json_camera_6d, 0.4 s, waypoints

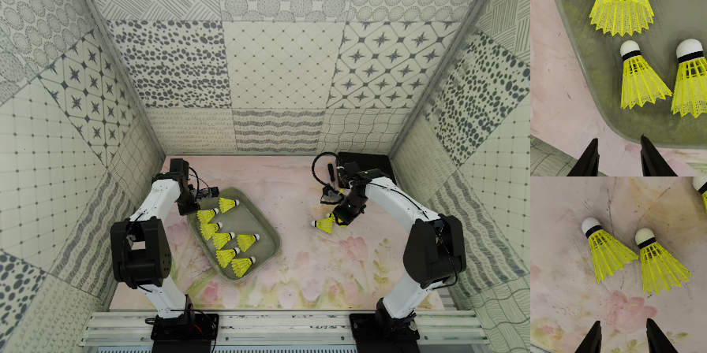R 283 158 865, -6 61 79, 77 -48 43, 40. L -275 115 900, 0 41 91, 34 86 -38, 37. Camera 878, 0 -63 -77
{"right": {"position": [0.283, 0.158, 0.865], "rotation": [-0.638, -0.635, 0.435, 0.767, -0.480, 0.425], "gripper": 0.040}, "left": {"position": [-0.275, 0.115, 0.900], "rotation": [0.941, -0.308, 0.139, 0.337, 0.861, -0.381], "gripper": 0.037}}

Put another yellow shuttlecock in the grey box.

{"right": {"position": [0.239, 0.148, 0.882], "rotation": [-0.859, -0.463, 0.218, 0.498, -0.654, 0.569], "gripper": 0.040}, "left": {"position": [-0.360, 0.146, 0.878], "rotation": [0.950, -0.283, 0.131, 0.312, 0.843, -0.439], "gripper": 0.041}}
